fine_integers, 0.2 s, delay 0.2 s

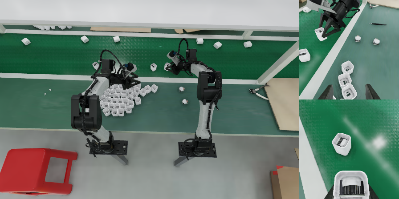R 533 -94 69, 39 74 -55, 86 -50 -6, 33. L 351 100 172, 28 -88 -39, -94 -33 6, 41. Camera -177 23 940, 46 0 -89, 2 -100 1
53263,-9443,6876,-20855,-11575,-10771,3291,35119,10016,17231,17948,-12239,11331,4135

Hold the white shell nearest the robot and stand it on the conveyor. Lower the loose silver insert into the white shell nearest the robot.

56234,-10439,3164,-21302,-11046,-11731,2304,34579,10156,19710,17370,-12424,11789,4220
